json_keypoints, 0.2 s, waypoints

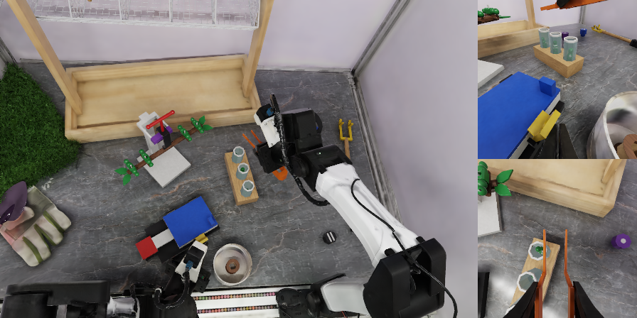R 370 -173 148, 52 31 -79, 46 -89 -5, 35. L 143 -17 61, 84 -48 -27, -50 -86 -2, 0. Camera 5 -6 865, 42 -13 -90, -6 -99 11
{"right": {"points": [307.3, -210.4, 242.8, 357.2, -148.4, 148.8, 382.6, -197.1, 146.3]}, "left": {"points": [43.3, 40.2, 92.9, 138.5, -26.1, 60.6, 148.5, -8.8, 60.9]}}

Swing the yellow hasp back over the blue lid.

{"right": {"points": [301.2, -242.5, 236.1, 358.4, -180.7, 146.4, 382.9, -229.3, 145.1]}, "left": {"points": [50.3, 47.1, 102.1, 143.2, -21.7, 68.5, 153.7, -4.7, 68.6]}}
